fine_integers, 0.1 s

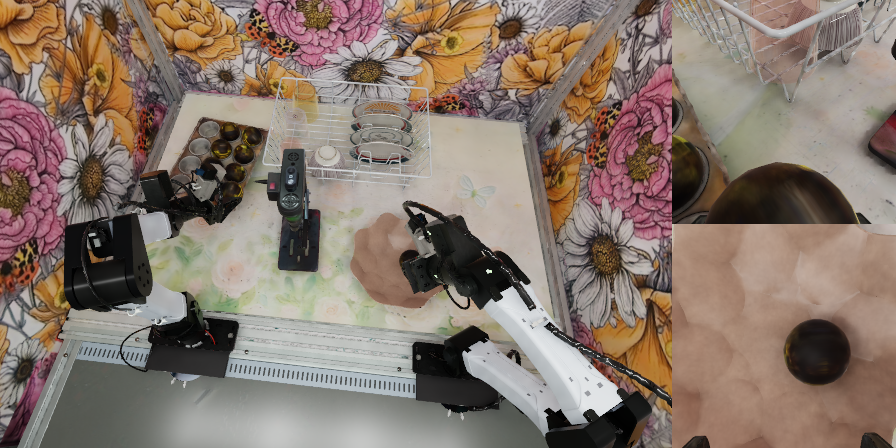R 177 -192 141, 39 24 -89, 54 -84 0, 69. L 339 282 94, 68 -61 -41, -66 -75 3, 57. Camera -133 -23 895, 46 3 -89, 10 -99 2
17702,-19239,14144,-28163,-8238,-6865,6883,33863,28229,9388,22016,-8066,14116,5694

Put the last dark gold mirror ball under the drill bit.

18808,-19032,13189,-27745,-9469,-7490,6950,34393,29315,8703,22690,-7956,13740,5498
